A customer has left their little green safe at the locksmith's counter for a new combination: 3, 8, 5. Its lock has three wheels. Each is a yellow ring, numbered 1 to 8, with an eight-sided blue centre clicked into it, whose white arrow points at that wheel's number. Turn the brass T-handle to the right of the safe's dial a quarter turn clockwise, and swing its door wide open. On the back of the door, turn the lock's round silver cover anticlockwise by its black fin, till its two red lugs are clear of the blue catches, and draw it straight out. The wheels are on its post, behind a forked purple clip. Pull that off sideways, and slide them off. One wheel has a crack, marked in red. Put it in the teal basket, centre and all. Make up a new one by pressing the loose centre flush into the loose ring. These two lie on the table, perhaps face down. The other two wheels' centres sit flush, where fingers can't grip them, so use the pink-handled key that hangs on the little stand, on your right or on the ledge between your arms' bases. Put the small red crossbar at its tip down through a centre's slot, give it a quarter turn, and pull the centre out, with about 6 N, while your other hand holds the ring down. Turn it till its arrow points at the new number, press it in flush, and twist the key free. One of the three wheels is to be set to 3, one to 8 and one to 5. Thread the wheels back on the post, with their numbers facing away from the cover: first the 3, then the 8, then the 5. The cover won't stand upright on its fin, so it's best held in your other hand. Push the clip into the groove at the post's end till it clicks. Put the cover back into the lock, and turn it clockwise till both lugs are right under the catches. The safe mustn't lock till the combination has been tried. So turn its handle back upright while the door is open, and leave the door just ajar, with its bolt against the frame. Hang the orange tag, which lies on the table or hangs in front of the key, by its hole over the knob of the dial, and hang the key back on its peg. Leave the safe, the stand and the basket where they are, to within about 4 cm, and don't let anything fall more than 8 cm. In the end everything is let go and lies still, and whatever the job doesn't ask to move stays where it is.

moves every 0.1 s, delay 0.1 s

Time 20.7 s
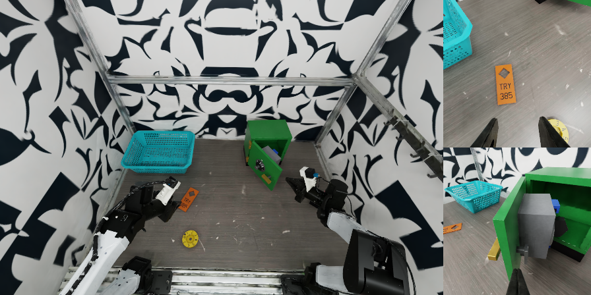C549 R573675359431519570571503570000 L461673329541570558582500442045

R493490536505507497500
R492490525505507497500
R490492515505507498500
R489492506505506498500
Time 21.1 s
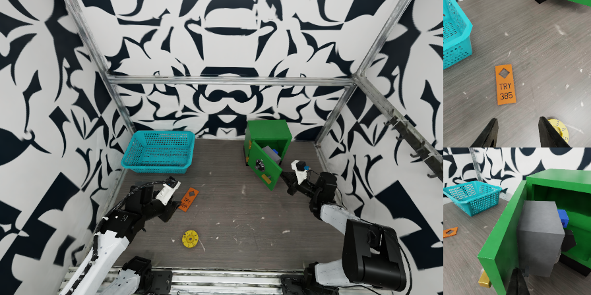C549 R567674364431520570572502570000 L461673329541570558582500442045

R488493501505506498500
R483494494504505498500
R478492491505505498500
R473491490505504499500
